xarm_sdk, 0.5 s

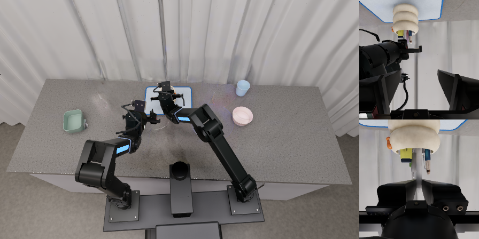R 577 63 163, 94 7 -32, -8 100 1, 9. L 398 158 242, 89 -19 -42, 21 98 0, 60. Camera -148 28 1116, 49 -3 -87, -6 -100 0
right.set_servo_cartesian([576.7, 63.4, 162.8, 177.9, 71.1, -177.6])
right.set_gripper_position(91)
left.set_servo_cartesian([397.8, 158.4, 242.5, 179.7, 65.0, 167.8])
left.set_gripper_position(597)

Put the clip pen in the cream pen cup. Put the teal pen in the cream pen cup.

right.set_servo_cartesian([576.0, 62.4, 153.8, 177.5, 71.4, -178.5])
right.set_gripper_position(241)
left.set_gripper_position(601)
